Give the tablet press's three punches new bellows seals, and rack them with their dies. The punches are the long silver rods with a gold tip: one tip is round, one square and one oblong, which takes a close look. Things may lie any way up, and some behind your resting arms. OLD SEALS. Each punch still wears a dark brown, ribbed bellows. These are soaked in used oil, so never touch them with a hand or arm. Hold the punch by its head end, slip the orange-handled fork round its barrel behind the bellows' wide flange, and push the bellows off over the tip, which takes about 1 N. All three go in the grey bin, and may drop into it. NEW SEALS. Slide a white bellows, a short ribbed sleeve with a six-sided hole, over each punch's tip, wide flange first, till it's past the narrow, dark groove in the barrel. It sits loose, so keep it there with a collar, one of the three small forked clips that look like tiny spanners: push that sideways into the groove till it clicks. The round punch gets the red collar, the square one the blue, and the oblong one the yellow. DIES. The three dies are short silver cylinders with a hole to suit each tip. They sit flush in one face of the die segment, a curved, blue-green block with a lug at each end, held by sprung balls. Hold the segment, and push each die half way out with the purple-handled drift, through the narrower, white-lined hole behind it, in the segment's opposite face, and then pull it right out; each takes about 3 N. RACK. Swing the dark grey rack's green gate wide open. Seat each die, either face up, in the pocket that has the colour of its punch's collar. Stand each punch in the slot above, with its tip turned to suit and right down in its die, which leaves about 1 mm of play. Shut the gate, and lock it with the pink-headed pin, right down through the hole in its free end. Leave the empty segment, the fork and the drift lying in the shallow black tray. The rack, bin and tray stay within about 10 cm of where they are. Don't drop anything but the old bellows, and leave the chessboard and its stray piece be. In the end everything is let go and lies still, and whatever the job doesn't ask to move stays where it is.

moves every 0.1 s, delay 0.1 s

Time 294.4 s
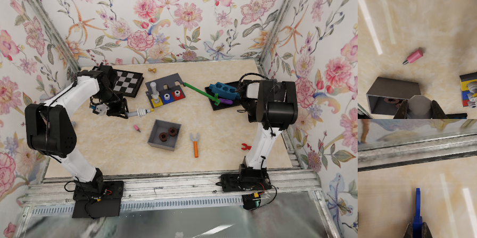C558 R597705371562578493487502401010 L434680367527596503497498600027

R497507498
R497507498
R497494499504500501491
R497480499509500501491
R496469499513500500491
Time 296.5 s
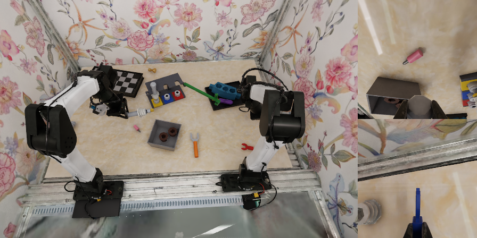C558 R597695371562578505487516402010 L434680367527596503497498600027

R431485487489460490491
R428484485490455487491
R429483485491454485491
R429483485492453484491
R429483486493454483491
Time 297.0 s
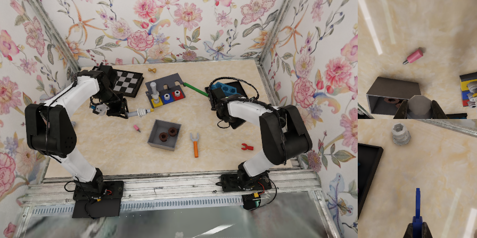C558 R566690366557575533541508409010 L434680367527596503497498600027

R430484486495456481491
R430483486497457480491
R429481489499460480491
R426479493501463481491
R424481494502467481491
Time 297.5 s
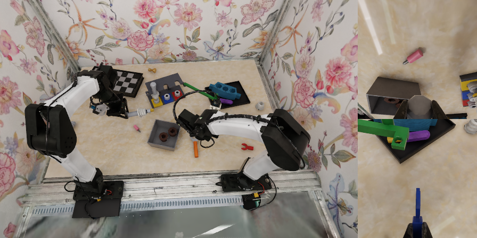C558 R533685358537570561588495452010 L434680367527596503497498600027

R423483493503469480491
R423489492504472479491
R423494492505474478491
R423500492506477479491
R423504491507479480491
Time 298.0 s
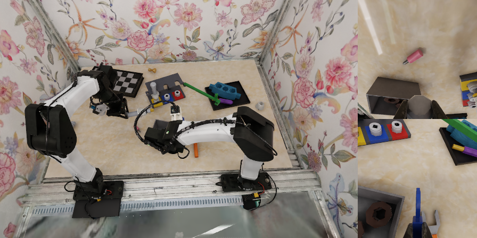C558 R496681351518563575597477496010 L434680367527596503497498600027

R423507491507482484491
R424508491508485488491
R445501505507493494491
R465492520507499498491
R485486528506503500491
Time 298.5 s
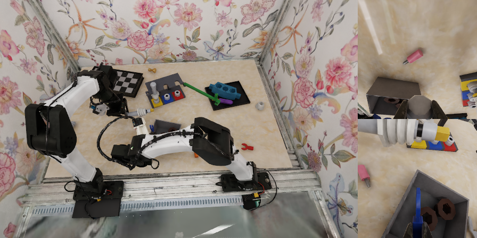C558 R466684345508558581594468514010 L434680367527596503497498600027

R494485531506505501491
R499493521505504498491
R500501511504502496491
R500505505504500494491
R500505504504500495491
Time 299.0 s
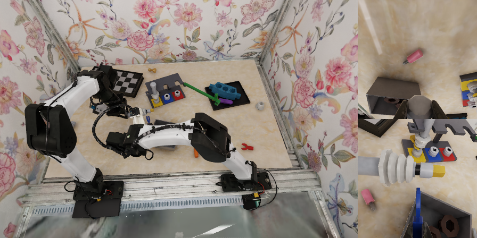C558 R462679353509557582596473508010 L434680367527596503497498600027

R499504504504500495491
R499504504504500495491
R499504503503500496491
R500501502502500497491
R499497501
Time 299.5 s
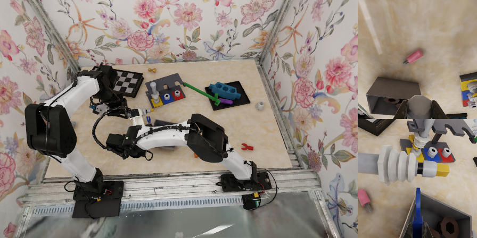C558 R462681354512554583595469507010 L434680367527596503497498600027

R499497500
hold
R500502499
R500502499
R500502499
hold
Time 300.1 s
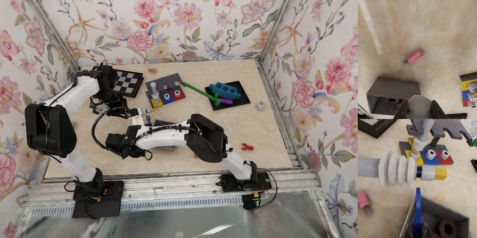C558 R462680355512553584595468506010 L434680367527596503497498600027

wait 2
R499500503500500502491
R499500506500501502491
R498499510500503503491
R498498512501503504491
R498498511501503504491
R500498508500503504491
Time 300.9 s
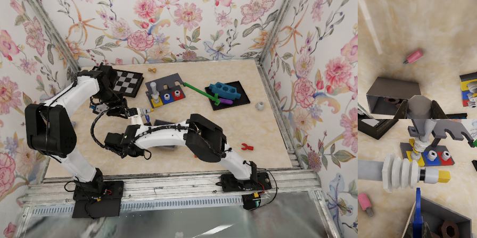C558 R461680356512553584595469506010 L434680367527596503497498600027

R499498506500502503491
R499499504500502503491
R500500504
R501500504
R501500504
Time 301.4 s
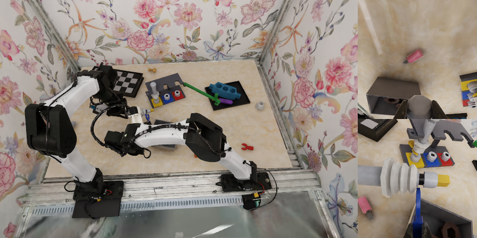C558 R461679357512553584595470505010 L434680367527596503497498600027

R500499502
R500500501
hold
hold
hold
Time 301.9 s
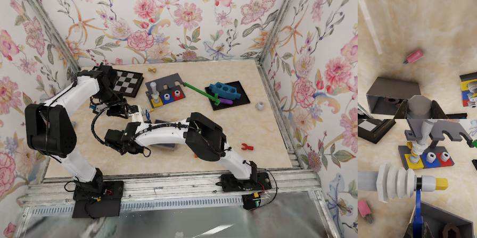C558 R461679358513553584596471503010 L434680367527596503497498600027

R500500501
R500500504500501501491
R500499506
R499497507500502502491
R498497507
R497497507501501502491
R498498504
R499498503
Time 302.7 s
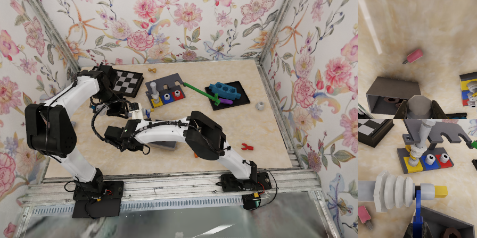C558 R461678360513553584596473501010 L434680367528596503497498600027

R499499502
R499498502
R499498502
R499499502
R500499502
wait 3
R499497505500501501491
R498495509501502502491
R498493512501503504491
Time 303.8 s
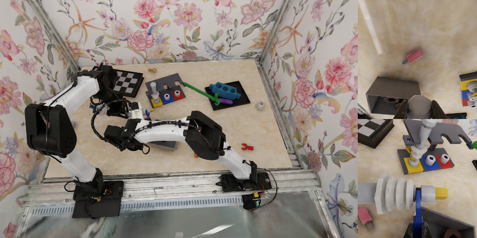C558 R460678361513553584597474501010 L434680367528596503497497600027

R498492512501503504491
R499494507501502503491
R499495505 L500501496
R499496503 L500501494
R499496503 L500501494
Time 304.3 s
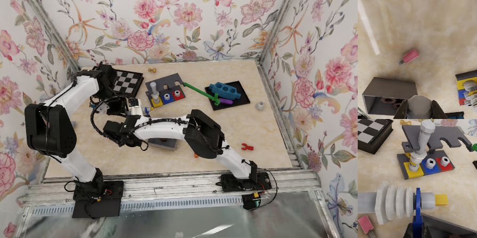C558 R460677363514553584597476499010 L434680368528596505496495600027

R500496503 L500501494
R499496503 L500501494
R500496503 L500501495
R499496503 L500501495
R499496502 L500501495
R500496502 L500501495
R500496502 L500501495
R500496502 L500501495
R500496502 L500501495
R499498498501499500491 L500501495
R499500494501498499491 L500501495
R499500494501498499516 L500501495
R500501495501499499516 L500501495
R500500495501499499513 L501501497
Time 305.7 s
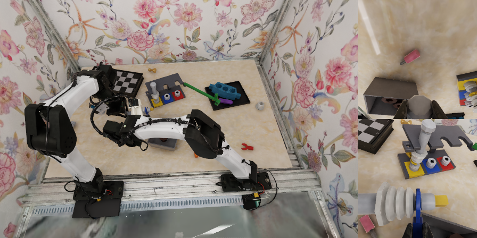C558 R459676363514553584597477499018 L433680367527596503496497600027

R501501495 L502500503
R501504480499495496500 L502500503
R502508465499491493500 L502500503
R507501457497488496500 L502500511506502500490
R511490455495486500500 L500500525513503500490
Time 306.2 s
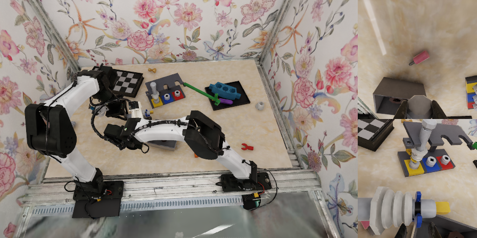C558 R460679360513552584597474501024 L434680364527596498499502600027

R524479471493487509500 L505490537527510502490
R535476488490488515500 L511481544539518504490
R538489502488488518500 L519465545553526506490
R531501512488487519500 L523448548563530507490
R523512513491484519500 L525437551569530508490
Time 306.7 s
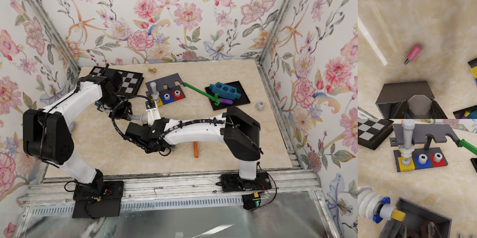C558 R476670357498556583599489510024 L439680364525596513525481595027

R517517511494480518500 L527430555572529509490
R515513510499478517500 L530424556573526510490
R513506512504477517500 L532416556575523510490
R512502512509477516500 L534406554577519510490
R512501512513477514500 L534397551578515510490
